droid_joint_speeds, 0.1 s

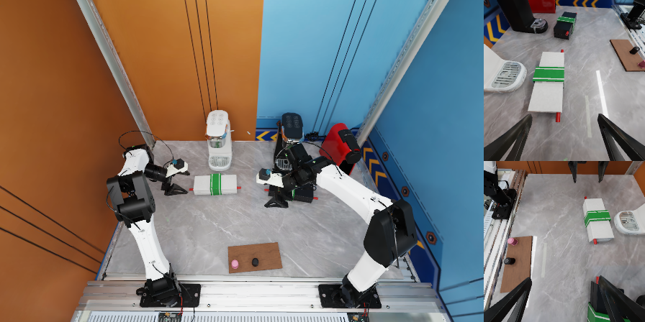R joints 28 99 83 -49 -38 -54, 304 -31 180, 1 69 -72, 100 0 1, 94. L joints 18 127 105 -86 50 112, 396 302 117, 5 -79 -61, -100 -7 1, 94. Camera -123 59 877, 64 1 -76, 1 -100 0

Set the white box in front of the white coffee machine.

done
